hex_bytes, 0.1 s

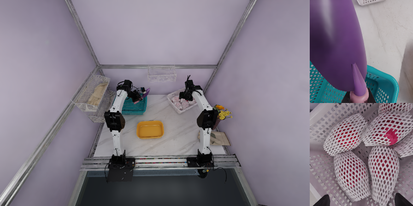R 295 714 653, -3 91 42, 99 10 -14, 81. L -129 672 613, 57 77 30, 33 13 -93, 19. Camera 891, 0 77 64, 100 0 0

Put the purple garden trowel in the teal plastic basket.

81E80A8107E780781525E77F79780B85A765878EDD
